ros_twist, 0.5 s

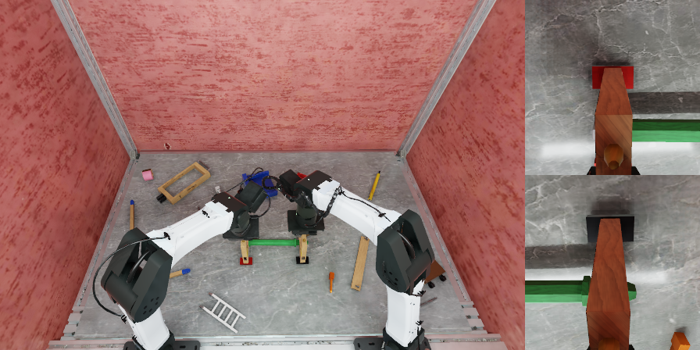R 306 -89 103, 1 -5 -100, -2 -100 5, 16. L 312 94 98, 27 -6 -96, -1 -100 6, 16. Camera -101 51 885, 63 -2 -77, -1 -100 1

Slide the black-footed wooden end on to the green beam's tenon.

right_twist: {linear: {x: -0.002, y: -0.003, z: 0.003}, angular: {x: 0.01, y: 0.02, z: -0.01}}
right_gripper: {position: 0.000}
left_twist: {linear: {x: -0.001, y: -0.001, z: 0.000}, angular: {x: -0.01, y: 0.01, z: -0.01}}
left_gripper: {position: 0.000}
